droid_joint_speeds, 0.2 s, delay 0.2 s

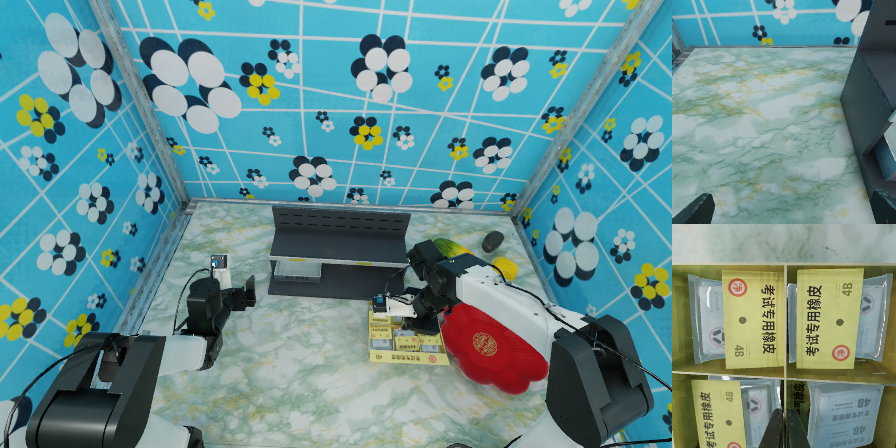R joints 25 99 71 -56 -13 -64, 285 -132 78, -1 25 -97, 100 -1 -1, 2. L joints -1 89 22 43 -2 -2, 388 304 82, 92 2 -40, 3 -100 1, 93. Camera -51 45 797, 67 0 -74, 3 -100 3

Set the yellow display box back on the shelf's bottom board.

[0.04, 0.12, 0.15, -0.02, 0.01, 0.04, 1.00, 0.00, 0.00, 0.00, 0.00, 0.00, 0.00, 0.00]
